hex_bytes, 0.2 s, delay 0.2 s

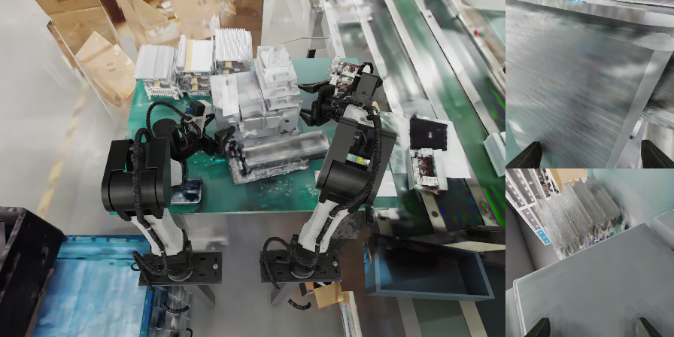R 151 654 600, -71 35 61, 4 89 -45, 67. L -73 690 534, 69 12 71, 72 -13 -68, 79. Camera 833, 2 87 49, 100 -2 0

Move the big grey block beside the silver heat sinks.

7F07FB8128008008004A38007FC7FA7FA7F88032B6
